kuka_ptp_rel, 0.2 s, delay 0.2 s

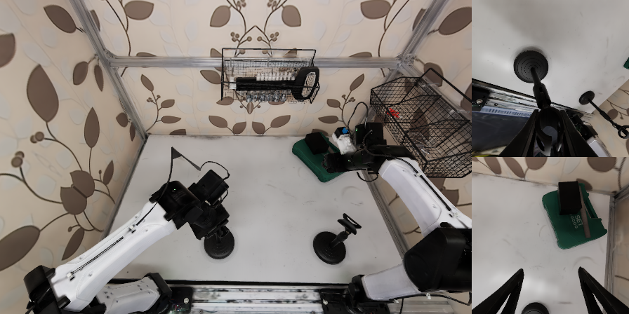R joints -1 90 81 -47 -6 -9, 406 -296 204, 55 10 -83, 17 -98 0, 79. L joints -43 71 69 -72 8 -79, 174 117 192, 12 -28 -95, 55 -78 30, 32. Camera -55 62 802, 63 1 -77, 1 -100 0

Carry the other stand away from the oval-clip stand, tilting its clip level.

R: GRIP(79.1)
L: PTP_REL {A1 11.99, A2 -3.73, A3 -1.65, A4 -4.48, A5 3.43, A6 11.40}
L: GRIP(0.0)
